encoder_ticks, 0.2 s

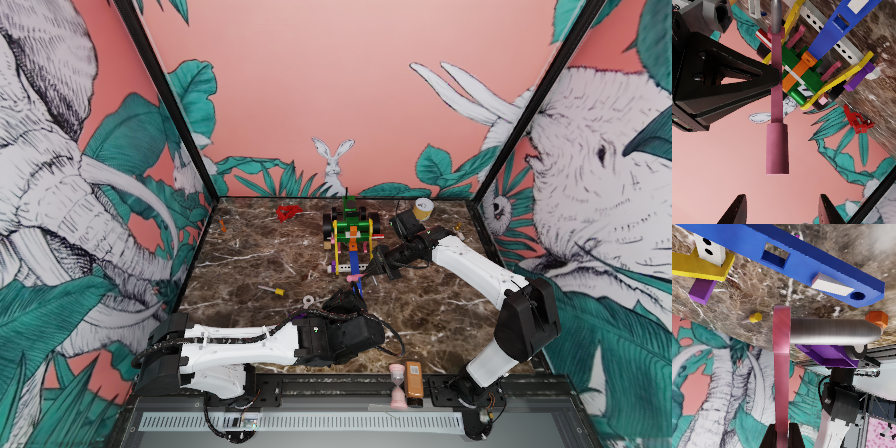R joints 28 95 77 -49 -42 98, 273 -29 174, -8 73 -68, -89 -35 -27, 6. L joints -80 75 55 -29 -62 90, 198 29 229, 92 -16 -36, -13 73 -67, 39. Camera -118 71 880, 63 -2 -77, 0 -100 2
2372,3133,2921,1485,1566,3166,6,1135,2906,2679,1723,1342,3069,39

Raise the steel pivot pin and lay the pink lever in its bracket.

2380,3145,2919,1496,1554,3194,0,1127,2904,2646,1764,1323,3084,39
